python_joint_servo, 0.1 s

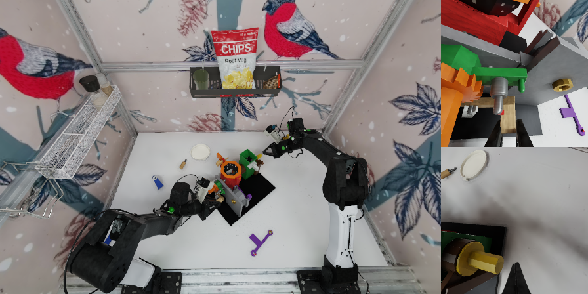R joints 4 130 109 -44 -39 -25, 516 -161 90, 27 66 -71, 67 -65 -36, 0. L joints -22 87 23 30 40 -6, 268 80 64, 33 -83 -44, -72 -53 46, 14. Camera -51 62 798, 65 0 -76, -1 -100 -1
right.servo_j([0.072, 2.274, 1.901, -0.772, -0.674, -0.442])
right.gripper.move(0.000)
left.servo_j([-0.391, 1.523, 0.395, 0.516, 0.702, -0.102])
left.gripper.move(0.014)

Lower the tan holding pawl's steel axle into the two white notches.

left.servo_j([-0.452, 1.501, 0.350, 0.573, 0.558, -0.030])
left.gripper.move(0.000)
